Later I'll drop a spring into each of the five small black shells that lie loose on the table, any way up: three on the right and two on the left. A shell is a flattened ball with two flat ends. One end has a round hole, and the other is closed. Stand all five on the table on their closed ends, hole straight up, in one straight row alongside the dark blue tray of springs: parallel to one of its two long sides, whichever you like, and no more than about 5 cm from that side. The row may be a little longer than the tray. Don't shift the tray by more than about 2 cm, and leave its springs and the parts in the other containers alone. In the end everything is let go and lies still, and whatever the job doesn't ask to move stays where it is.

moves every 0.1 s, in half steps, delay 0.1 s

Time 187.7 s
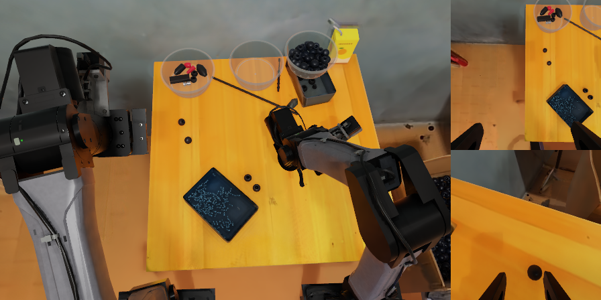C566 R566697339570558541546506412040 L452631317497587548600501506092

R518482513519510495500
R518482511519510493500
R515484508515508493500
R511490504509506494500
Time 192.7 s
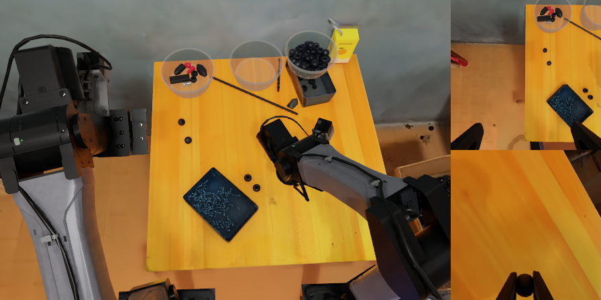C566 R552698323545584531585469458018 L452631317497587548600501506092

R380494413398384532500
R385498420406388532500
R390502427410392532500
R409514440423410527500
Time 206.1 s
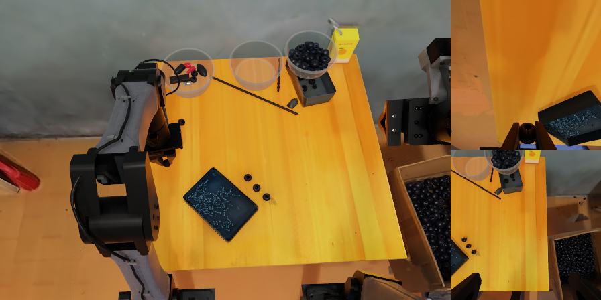C566 R575630321498586550600500504091 L464688327504599486599499517017

L521452517536468545500
L539474526543450548500
L549478540555436549500
L555484547571426547500
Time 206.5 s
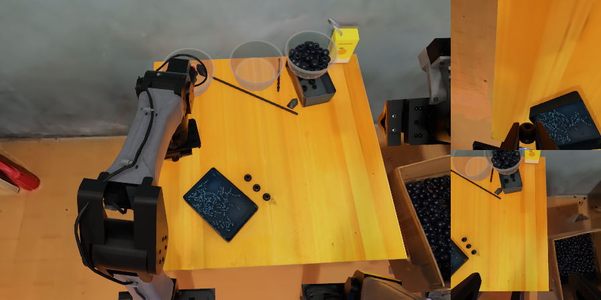C566 R575630321498586550600500504091 L471682327484599497595516527017

L556490553580422543500
L554488554593418533500
L554482558601416523500
L555492551602420513500
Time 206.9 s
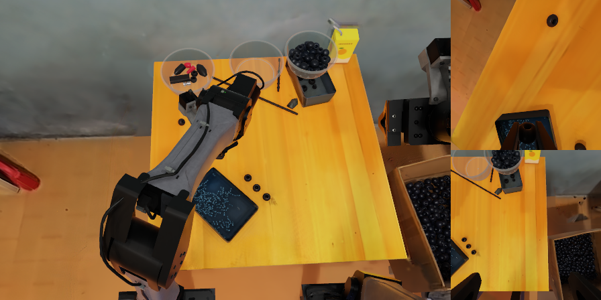C566 R575630321498586550600500504091 L484682330461590519578522559017

L556500545600426505500
L547530537582440504500
L538556532562452506500
L519566527538466508500
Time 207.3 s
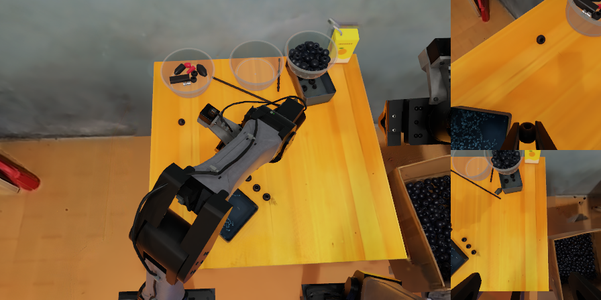C566 R575630321498586550600500504091 L495687334447577536556500583017

L508560523524478508500
L504522526523488502500
L507494527522494500500
L507480527522498498500
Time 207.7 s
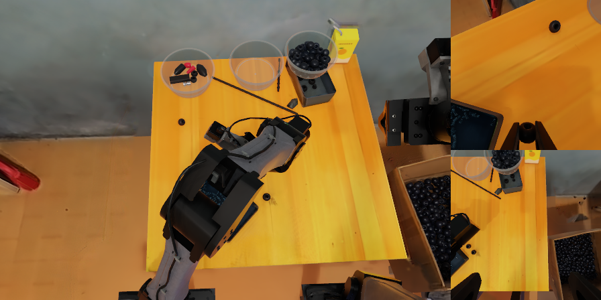C566 R575630321498586550600500504091 L496699333439572532547500588017

L506480525518498499500
L506480523516500499500
L506482521516500499500
L505484517512500500500
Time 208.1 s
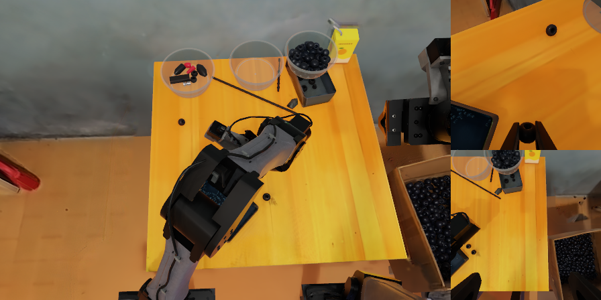C566 R575630321498586550600500504091 L496698335439571535546496589017

L504488511508500501500
L503490508
L500494502
hold
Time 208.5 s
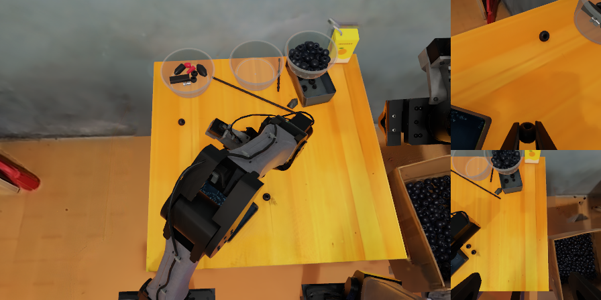C566 R575630321498586550600500504091 L497697337439570538546492589017

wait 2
L499506496
L499512496496500503500
L497524492493500505500
L492536489489500508500
L492546487488500510500
L490550488486500511500
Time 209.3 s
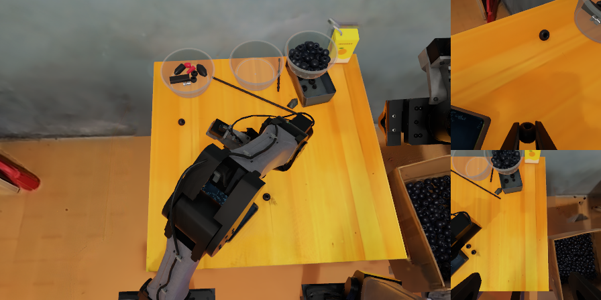C566 R575630321498586550600500504091 L497698337438569537546494589017

L492542489487500508500
L495534493491500508500
L495524495493500505500
L497520494494500503500
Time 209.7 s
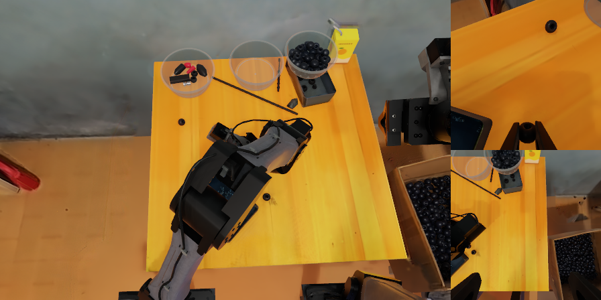C566 R575630321498586550600500504091 L496703336436569534546499589017

L497514496
L497514496
L497514496
L497514494494500503500
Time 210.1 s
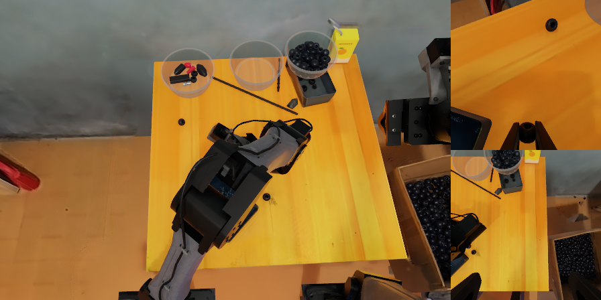C566 R575630321498586550600500504091 L496703336436568534546499589017

L497512494
L497508496
L498504498
L498504498
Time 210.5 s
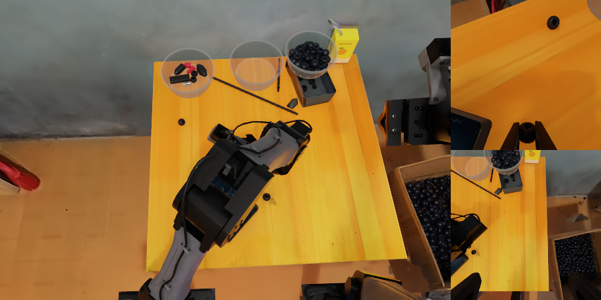C566 R575630321498586550600500504091 L496704335435568534546500589017

L500504498
L500504498
L497504496
L497504494
L497504494
L499504494
L499504494
L499504496
L497500496498500500523
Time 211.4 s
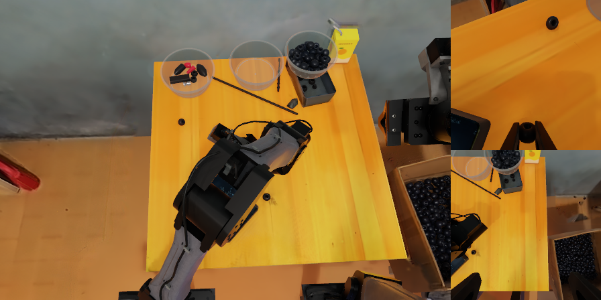C566 R575630321498586550600500504091 L496704336435568534546500589017

L499496496498500500523
L499464496505500493514
L497432496514500487500
L496392499525500480500
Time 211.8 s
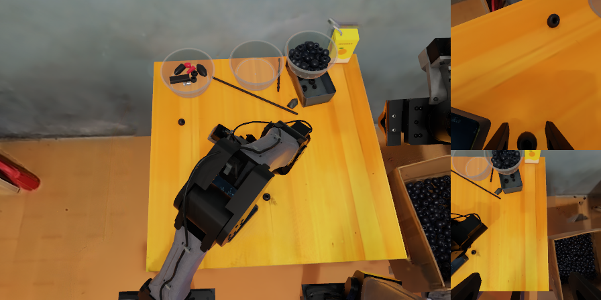C566 R575630321498586550600500504091 L496705335435568533546501589039

L499358504536500472500
L478364540536496474500
L453392567531492480500
L414456600513486496500
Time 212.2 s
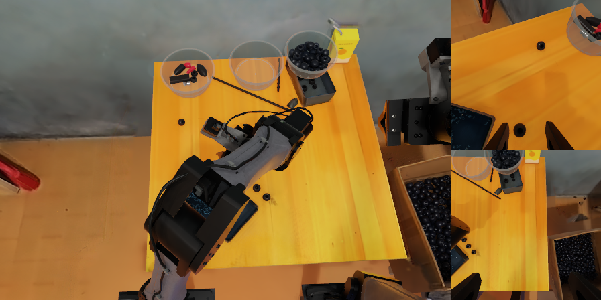C566 R575630321498586550600500504091 L494688337442570541544484588039

L394492626505484505500
L393526632496490511500
L395556623487494516500
L426554590486502515500
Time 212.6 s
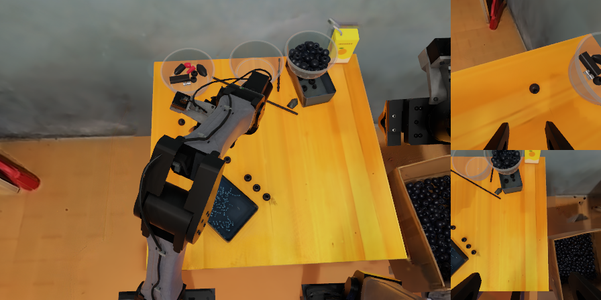C566 R575630321498586550600500504091 L476691353437571532533488594039

L458538566492504512500
L485504541501508508500
L500484535509506505500
L501474528513504504500
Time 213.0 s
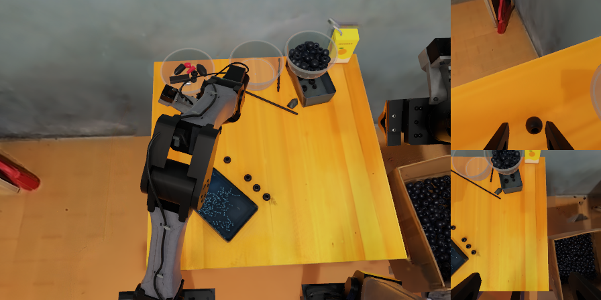C566 R575630321498586550600500504091 L468701359433571523532499595039

L500474526513504502500
L500474526513502502500
L502474526513502502500
L502474522513502502500
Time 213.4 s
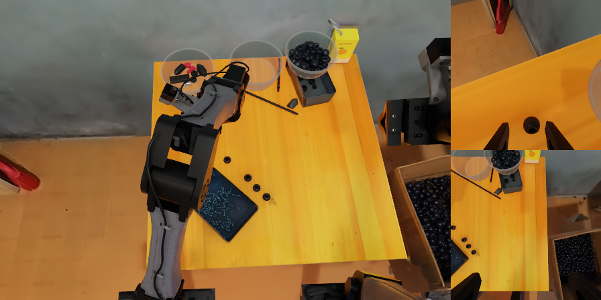C566 R575630321498586550600500504091 L468701360434571525534499594039

L499480516511502502500
L497486509507500503500
L498488502
L498490500
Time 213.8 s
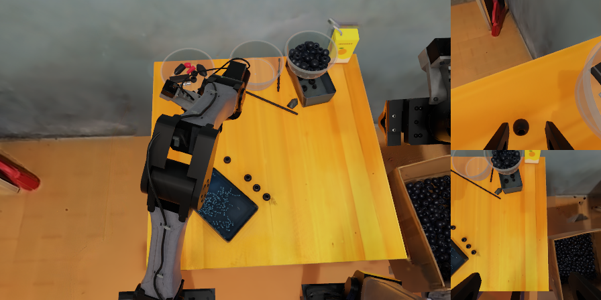C566 R575630321498586550600500504091 L468699363433569528534496594039

L498490498
L500492498
L502492498
L500492498
L500494498
L500494498
L500494498
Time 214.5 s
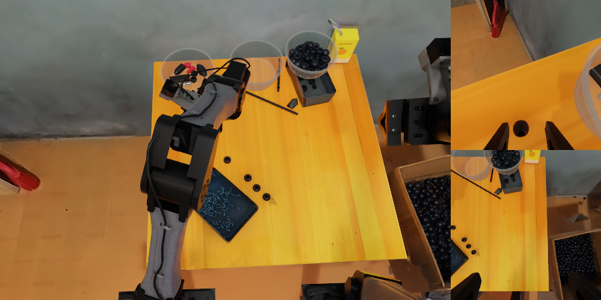C566 R575630321498586550600500504092 L468699363433568528534495594039

hold
hold
L500504498
L499504496
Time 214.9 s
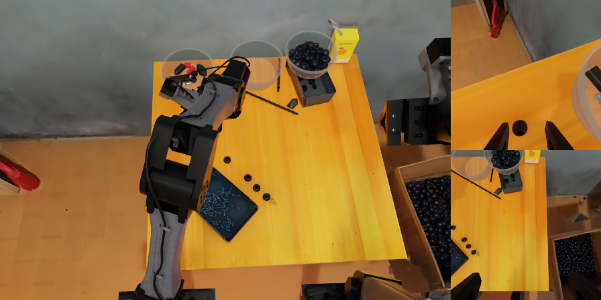C566 R575630321498586550600500504092 L468698363433568529534494594039

L499504496
L499504496
L500504498
L500504498
L500504498
L499508496
L497514494496500501500
L497524492492500501500
L496532490490500504500
L496540490489500504500
L496548489487500504500
L496552489487500504500
L496556489485500505500
L496552490487500504500
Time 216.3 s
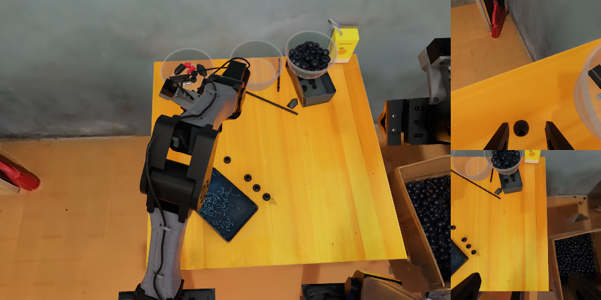C566 R575630321498586550600500504092 L468699363433568528534495594039

L496546490489500504500
L499540492490500504500
L499538492490500504500
L497538492490500504500
L497538492490500504500
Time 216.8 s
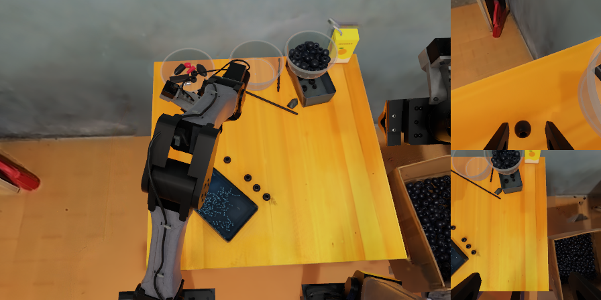C566 R575630321498586550600500504092 L468701362432568527534497594039

L497532494490500502500
L499518496
L500506500
hold
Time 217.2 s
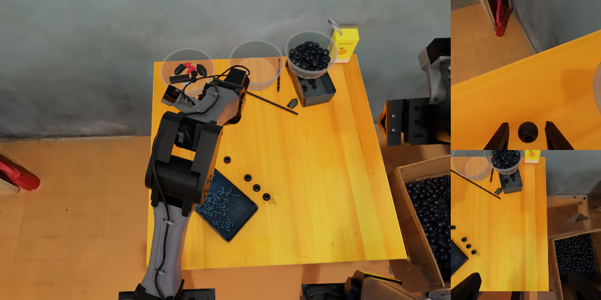C566 R575630321498586550600500504092 L468705361431569524534502594039

hold
hold
hold
hold
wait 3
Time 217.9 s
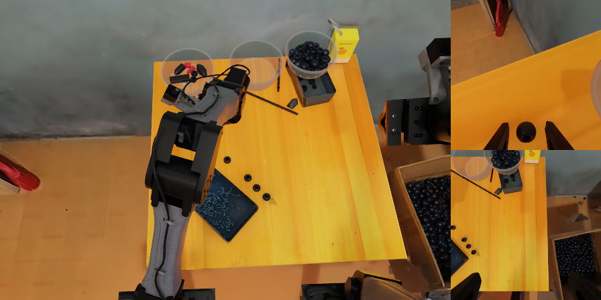C566 R575630321498586550600500504092 L468705362431569524534501594039

hold
hold
L502500498500500500483
L502500500500500500483
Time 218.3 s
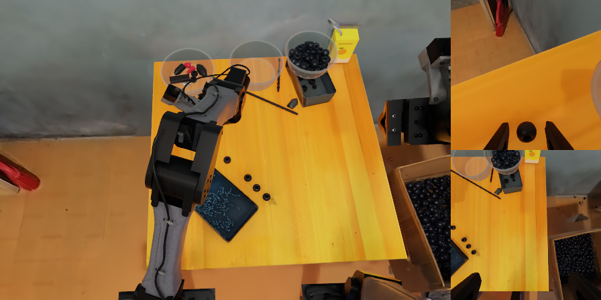C566 R575630321498586550600500504092 L468705362431569524534501594036

L500500500500500500481
L500498500500500500489
L500466500508500497494
L500434500515500495495
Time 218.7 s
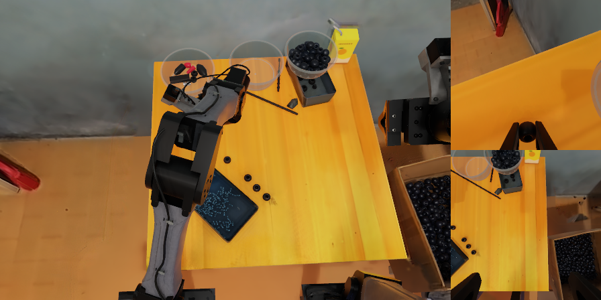C566 R575630321498586550600500504092 L468705361431569524534501594018

L509410494520502486495
L518390489523504478495
L551410465511512460505
L579444440495522444500
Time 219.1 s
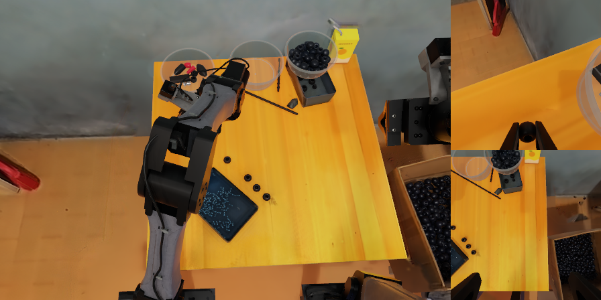C566 R575630321498586550600500504092 L469695361435571529534493594018

L612480406477538435500
L635494386468548428500
L646496378463554425500
L648492378462556421500
